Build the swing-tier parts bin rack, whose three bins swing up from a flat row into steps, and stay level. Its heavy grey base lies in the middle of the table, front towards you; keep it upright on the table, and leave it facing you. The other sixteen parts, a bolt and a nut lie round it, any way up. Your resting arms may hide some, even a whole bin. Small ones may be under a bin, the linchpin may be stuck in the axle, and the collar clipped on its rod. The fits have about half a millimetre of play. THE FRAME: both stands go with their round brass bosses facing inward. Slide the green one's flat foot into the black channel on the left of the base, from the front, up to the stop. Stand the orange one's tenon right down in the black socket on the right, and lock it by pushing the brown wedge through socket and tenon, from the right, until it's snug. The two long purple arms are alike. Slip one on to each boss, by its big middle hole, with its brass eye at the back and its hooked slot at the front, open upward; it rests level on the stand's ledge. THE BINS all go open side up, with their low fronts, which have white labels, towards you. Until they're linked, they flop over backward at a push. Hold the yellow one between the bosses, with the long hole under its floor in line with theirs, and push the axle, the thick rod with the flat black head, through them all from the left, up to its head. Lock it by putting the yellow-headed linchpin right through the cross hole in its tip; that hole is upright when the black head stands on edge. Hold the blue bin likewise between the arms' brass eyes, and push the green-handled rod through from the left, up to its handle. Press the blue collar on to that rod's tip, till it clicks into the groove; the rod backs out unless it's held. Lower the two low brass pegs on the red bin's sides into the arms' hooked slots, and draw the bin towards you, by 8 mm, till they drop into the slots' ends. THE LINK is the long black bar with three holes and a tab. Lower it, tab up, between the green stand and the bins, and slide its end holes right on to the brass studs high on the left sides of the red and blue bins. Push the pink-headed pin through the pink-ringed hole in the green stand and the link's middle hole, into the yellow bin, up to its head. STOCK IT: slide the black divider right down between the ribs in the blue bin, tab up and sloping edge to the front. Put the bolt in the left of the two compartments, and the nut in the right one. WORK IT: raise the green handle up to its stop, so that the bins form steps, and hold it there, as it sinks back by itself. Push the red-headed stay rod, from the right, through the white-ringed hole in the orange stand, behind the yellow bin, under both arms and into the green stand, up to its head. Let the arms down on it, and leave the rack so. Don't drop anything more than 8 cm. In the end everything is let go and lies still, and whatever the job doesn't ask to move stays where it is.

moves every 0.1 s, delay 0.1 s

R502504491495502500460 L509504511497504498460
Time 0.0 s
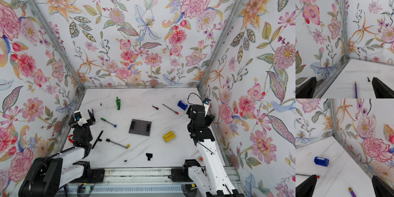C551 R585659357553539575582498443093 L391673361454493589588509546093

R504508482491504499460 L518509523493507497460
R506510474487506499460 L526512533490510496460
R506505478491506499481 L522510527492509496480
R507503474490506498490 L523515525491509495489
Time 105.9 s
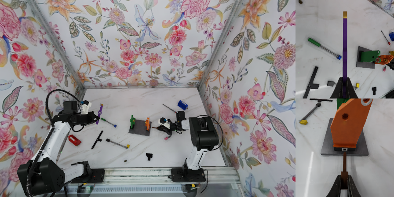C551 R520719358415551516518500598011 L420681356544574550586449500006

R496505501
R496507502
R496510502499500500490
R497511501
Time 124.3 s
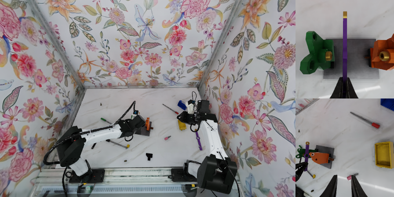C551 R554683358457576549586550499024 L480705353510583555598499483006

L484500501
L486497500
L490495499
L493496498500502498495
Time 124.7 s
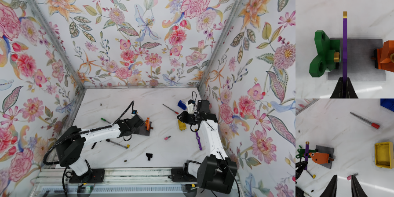C551 R554683358457576549586550499024 L477706354508583555599501484006

L495497497
L494498497
L495498497
L495497497
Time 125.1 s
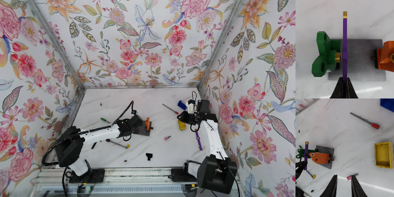C551 R554683358457576549587550499024 L476706354509583556599500484006

L495497497
L494497497
L494497497
L494497497
L494497497
L494498497
L496498498
L498499498
hold
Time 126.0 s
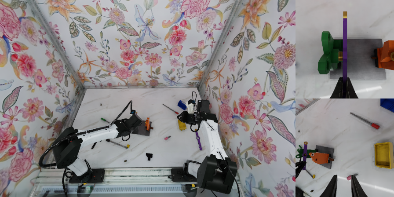C551 R554683358457576549587550499024 L475705354510583555599499483006

hold
hold
hold
hold
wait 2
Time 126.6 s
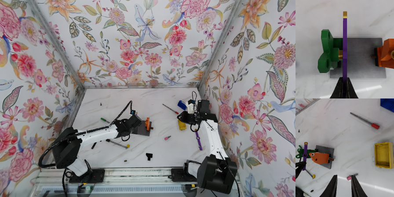C551 R554683358457576549587550499024 L475705353511583555598499482006

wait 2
L499500501
L498500501
L497500501
L497500501
L496500501
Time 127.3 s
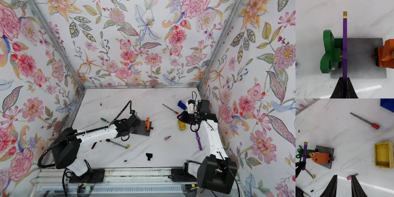C551 R554683358457576549587550499024 L474705353511583555598499482006

L496500501
L498500501
hold
hold
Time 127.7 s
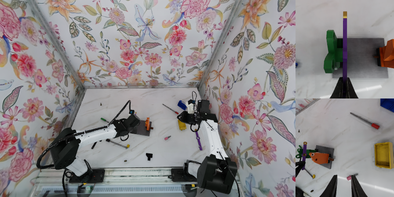C551 R554683358457576549587550499024 L473705353511583555598499482006

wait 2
L500500501
L499500500500500500515
L500500500500500500515
L499500500500500500512
L499501500
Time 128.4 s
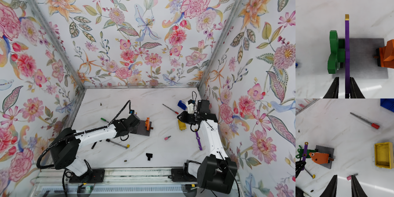C551 R554683358457576549587550499024 L473705354511583555598499482019

hold
hold
L500495494
L501489488499501500500
L500483484
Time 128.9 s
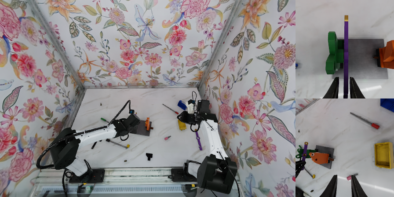C551 R554683358457576549587550499024 L473705354511583555598498482019

L498480483
L500486487
L501492492
L502496496
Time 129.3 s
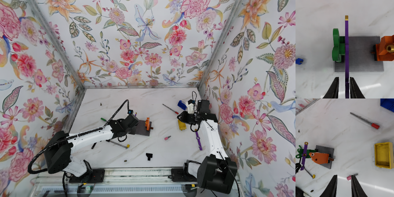C551 R554683358457576549587550499024 L472700350512583555598498481019

L503496497
L504496498
L504495498
L505495499
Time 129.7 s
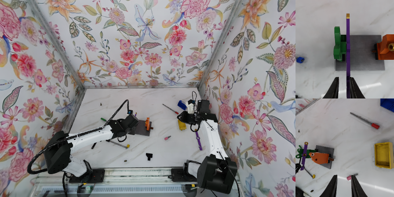C551 R554683358457576549587550499024 L471700350511583554598499482019

L505495499
L505495499
L505495499
L505495499
L505495499
L505495499
L504496499
L502498500
hold
